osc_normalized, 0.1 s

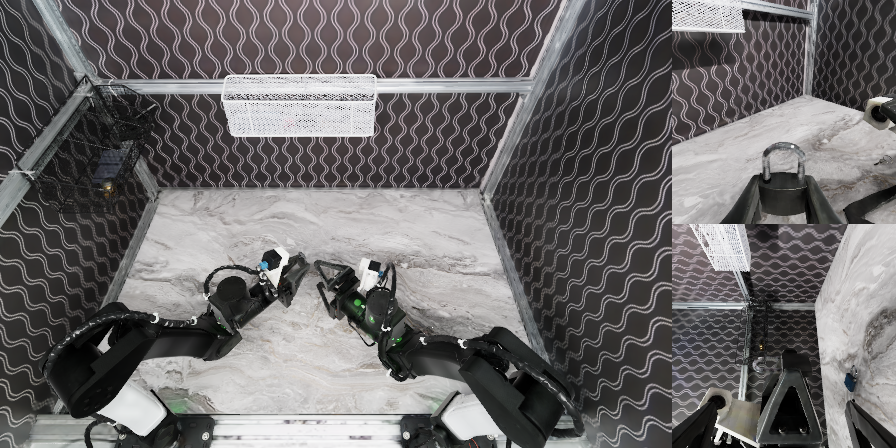R 286 -31 198, 70 71 -2, -2 -1 -100, 92. L 326 20 188, 72 -70 -3, -70 -72 -2, 32. Camera -121 -66 892, 63 0 -78, 0 -100 0

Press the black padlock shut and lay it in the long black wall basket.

[0.006, 0.005, -0.003, 0.000, 0.000, 0.000, -1.00, 0.000, 0.000, 0.000, 0.000, 0.000, 0.000, 1.00]
